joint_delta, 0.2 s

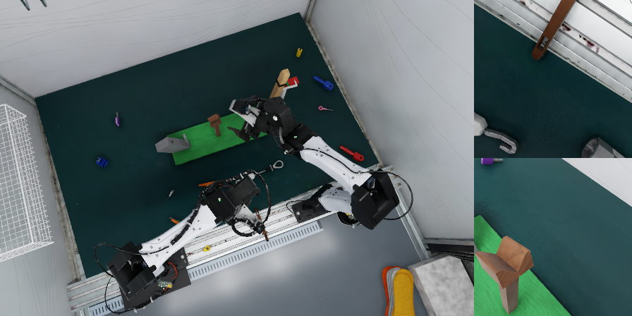R joints 21 75 48 -2 -17 -21, 357 -115 195, 68 57 -47, 70 -69 18, 91. L joints -73 94 72 -57 5 76, 88 -22 107, -1 -22 -97, -51 84 -19, 32. Camera 9 12 1093, 23 -8 -97, -34 -94 0

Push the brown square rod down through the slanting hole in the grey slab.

L432565572431491554501
